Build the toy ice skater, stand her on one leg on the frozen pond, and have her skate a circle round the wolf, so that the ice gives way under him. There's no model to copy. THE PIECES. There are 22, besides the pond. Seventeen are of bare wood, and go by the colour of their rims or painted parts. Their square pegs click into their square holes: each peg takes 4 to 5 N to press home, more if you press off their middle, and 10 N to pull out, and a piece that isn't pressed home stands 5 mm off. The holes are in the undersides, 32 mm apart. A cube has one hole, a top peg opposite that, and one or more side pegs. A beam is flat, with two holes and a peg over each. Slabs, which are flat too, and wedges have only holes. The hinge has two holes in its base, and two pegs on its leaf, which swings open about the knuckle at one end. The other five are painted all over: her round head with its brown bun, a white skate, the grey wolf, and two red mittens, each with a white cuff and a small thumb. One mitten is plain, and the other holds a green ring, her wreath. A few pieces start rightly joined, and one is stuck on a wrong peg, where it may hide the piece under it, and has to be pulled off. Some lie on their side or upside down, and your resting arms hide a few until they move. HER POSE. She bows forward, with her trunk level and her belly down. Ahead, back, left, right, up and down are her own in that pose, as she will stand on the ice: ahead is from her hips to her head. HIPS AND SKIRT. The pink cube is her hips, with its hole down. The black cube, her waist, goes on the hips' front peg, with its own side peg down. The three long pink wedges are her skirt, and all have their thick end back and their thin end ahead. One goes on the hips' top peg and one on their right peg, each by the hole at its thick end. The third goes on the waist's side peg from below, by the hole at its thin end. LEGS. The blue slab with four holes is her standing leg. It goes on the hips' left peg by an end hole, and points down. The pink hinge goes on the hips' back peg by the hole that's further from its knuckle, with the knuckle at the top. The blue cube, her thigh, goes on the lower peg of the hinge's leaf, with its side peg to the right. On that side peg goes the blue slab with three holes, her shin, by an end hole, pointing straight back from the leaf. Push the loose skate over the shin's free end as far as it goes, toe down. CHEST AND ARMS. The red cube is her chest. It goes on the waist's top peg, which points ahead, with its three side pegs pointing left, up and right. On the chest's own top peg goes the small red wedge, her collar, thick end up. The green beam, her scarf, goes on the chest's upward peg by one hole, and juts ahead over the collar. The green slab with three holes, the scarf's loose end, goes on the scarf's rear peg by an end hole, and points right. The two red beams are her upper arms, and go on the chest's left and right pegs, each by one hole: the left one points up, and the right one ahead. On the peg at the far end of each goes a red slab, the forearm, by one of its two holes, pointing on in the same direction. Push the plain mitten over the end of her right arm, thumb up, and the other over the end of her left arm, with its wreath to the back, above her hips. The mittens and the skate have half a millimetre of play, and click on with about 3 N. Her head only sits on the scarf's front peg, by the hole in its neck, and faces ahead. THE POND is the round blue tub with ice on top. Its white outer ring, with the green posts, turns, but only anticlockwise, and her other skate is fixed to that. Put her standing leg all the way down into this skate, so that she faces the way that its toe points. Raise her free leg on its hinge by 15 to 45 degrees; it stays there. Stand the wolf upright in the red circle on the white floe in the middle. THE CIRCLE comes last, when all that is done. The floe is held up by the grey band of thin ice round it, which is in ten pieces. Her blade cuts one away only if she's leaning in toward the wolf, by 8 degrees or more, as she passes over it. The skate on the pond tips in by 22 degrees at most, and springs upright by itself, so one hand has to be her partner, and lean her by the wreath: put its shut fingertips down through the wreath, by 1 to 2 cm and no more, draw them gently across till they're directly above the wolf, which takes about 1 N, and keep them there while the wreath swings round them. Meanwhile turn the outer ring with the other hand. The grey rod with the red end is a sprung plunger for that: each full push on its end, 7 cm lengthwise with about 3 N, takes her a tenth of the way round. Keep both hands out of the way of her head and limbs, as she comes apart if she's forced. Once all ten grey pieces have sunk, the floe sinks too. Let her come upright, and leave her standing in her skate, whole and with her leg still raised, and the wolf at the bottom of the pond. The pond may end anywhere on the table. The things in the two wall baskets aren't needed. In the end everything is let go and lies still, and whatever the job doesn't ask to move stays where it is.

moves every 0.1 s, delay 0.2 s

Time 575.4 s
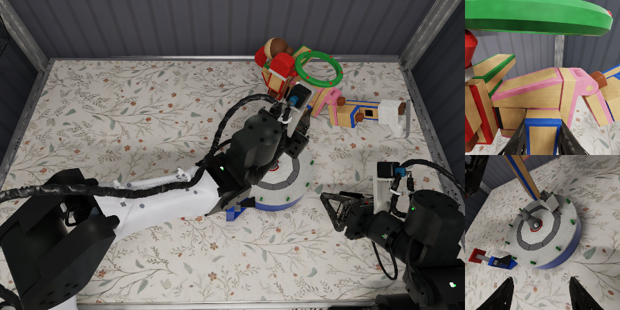C560 R556643308448547572582551526057 L542618347562508578578506438031

L497490504504496490490
L497490503504496491490
L497489503503496491490
L497489503503497491490
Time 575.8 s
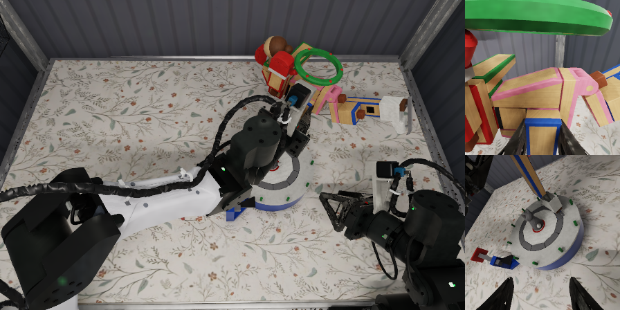C560 R555643308447546572581551527057 L542618347561506579579506438031

L497490503503497492490
L497490502503497492490
L497491503503497492490
L497491502503497492490
L497491502503497492490
L497492503503497492490
